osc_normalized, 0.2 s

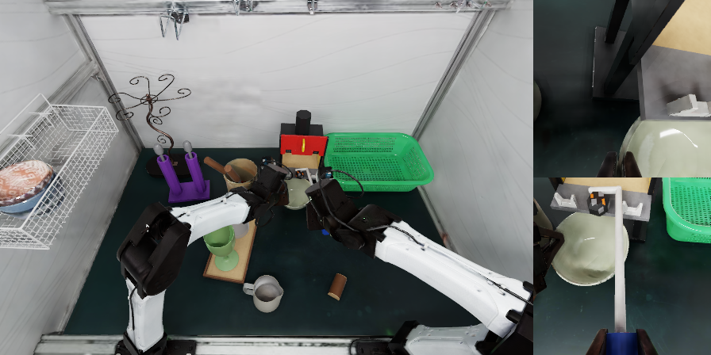R 319 -121 198, 72 6 -69, 9 -100 2, 22. L 443 -12 114, 70 -29 -65, -12 -95 29, 6. Camera -78 14 792, 65 1 -76, 1 -100 -1

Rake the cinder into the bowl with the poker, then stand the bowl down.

[-0.021, -0.016, 0.043, -0.020, 0.014, -0.008, 1.00, 0.000, 0.000, 0.000, 0.000, 0.000, 0.000, 1.00]
